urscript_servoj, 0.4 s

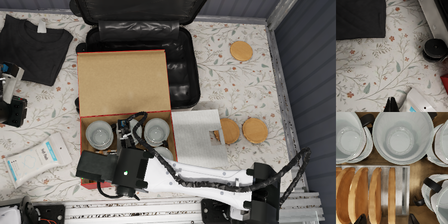R joints 77 102 87 -67 19 70, 140 29 149, 35 5 -93, 8 -100 -2, 45. L joints 7 66 56 -48 12 19, 292 306 182, 54 -15 -83, -26 -97 1, 0. Camera 1 7 886, 35 -13 -93, -4 -99 12
servoj([1.3353, 1.7836, 1.5212, -1.1761, 0.3359, 1.2238]) # right
rq_move(133) # right
servoj([0.1211, 1.1518, 0.9721, -0.8380, 0.2159, 0.3259]) # left
rq_move(255) # left

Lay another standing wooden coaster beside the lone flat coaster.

servoj([1.3402, 1.7903, 1.5256, -1.2007, 0.3420, 1.2278]) # right
rq_move(131) # right
